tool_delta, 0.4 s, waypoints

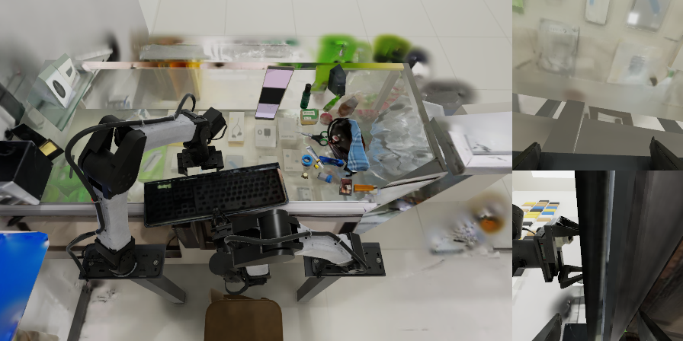R -99 880 333, -30 8 95, 3 100 -7, 61. L -160 873 488, -4 100 2, 98 4 19, 92. Camera 890, 2 87 49, 100 -2 0

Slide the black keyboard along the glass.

R501502500500500499499 L485496496497496501500
